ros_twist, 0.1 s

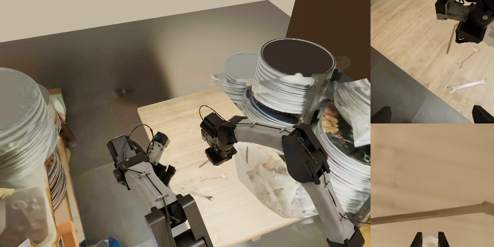R 471 -45 15, 25 1 -97, 19 -98 4, 19. L 415 186 163, 47 -60 -65, -79 -61 0, 91. Camera -154 320 933, 66 -25 -71, -35 -94 1

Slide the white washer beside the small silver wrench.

right_twist: {linear: {x: -0.003, y: -0.001, z: 0.000}, angular: {x: 0.00, y: 0.00, z: 0.00}}
right_gripper: {position: 0.016}
left_twist: {linear: {x: 0.000, y: 0.000, z: 0.000}, angular: {x: 0.00, y: 0.00, z: 0.00}}
left_gripper: {position: 0.092}
